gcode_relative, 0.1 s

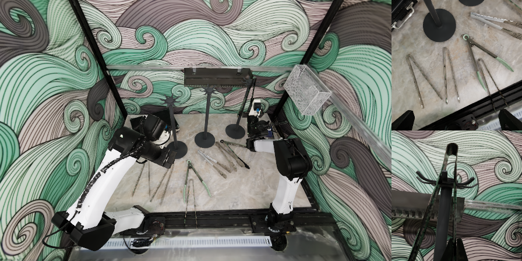R 528 -248 326, 88 -5 46, -11 -99 10, 3. L 199 199 297, 36 -16 -92, -41 -91 0, 94. Camera -147 74 865, 65 -2 -76, -2 -100 1

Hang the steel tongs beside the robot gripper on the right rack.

T1 G91 G1 X0.2 Y0.0 Z-2.2 A0.2 B-0.2 C0.0 S0.0
